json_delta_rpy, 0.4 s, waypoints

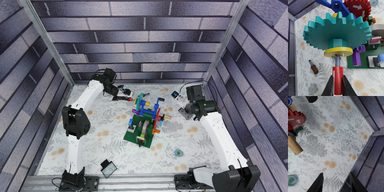R 316 -276 257, 55 -3 -83, 58 -71 41, 46. L 433 53 204, -2 -74 -67, -89 32 -33, 16. Camera -115 -36 903, 63 -1 -78, -2 -100 0

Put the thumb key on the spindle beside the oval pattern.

{"right": {"position": {"x": 0.0, "y": 0.2, "z": 0.0}, "rotation": {"roll": 0.1, "pitch": 0.0, "yaw": 0.0}}, "left": {"position": {"x": 2.6, "y": -0.2, "z": -3.1}, "rotation": {"roll": 0.2, "pitch": 0.4, "yaw": 0.8}, "grip": 0.00}}
